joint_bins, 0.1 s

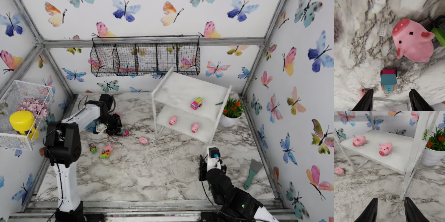R joints 49 19 20 -27 39 17, 208 -228 184, 94 9 -34, 10 -100 0, 37. L joints -9 124 97 -53 17 -112, 436 189 52, 11 -31 -94, 98 20 5, 51. Camera -122 -61 893, 63 -1 -77, -1 -100 0

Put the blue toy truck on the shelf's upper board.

128 128 128 128 128 128 108 128 129 127 130 128 128 147
